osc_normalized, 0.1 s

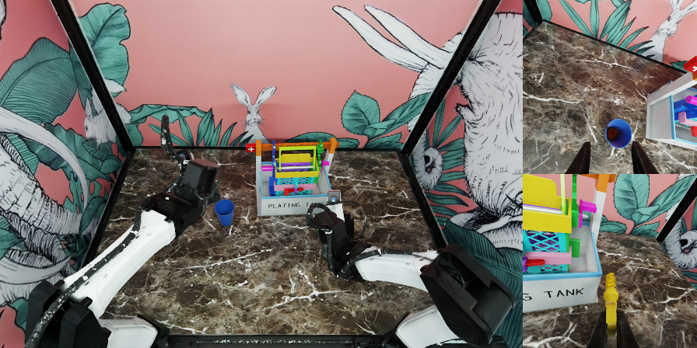R 353 -188 139, 91 -25 -33, -18 -96 23, 7. L 358 201 245, 78 8 -62, 26 -94 21, 35. Camera -136 48 887, 64 -1 -76, 0 -100 1

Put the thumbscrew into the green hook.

[0.028, 0.016, 0.040, -0.110, -0.003, 0.041, 1.00, 0.000, 0.000, 0.000, 0.000, 0.000, 0.000, 0.23]
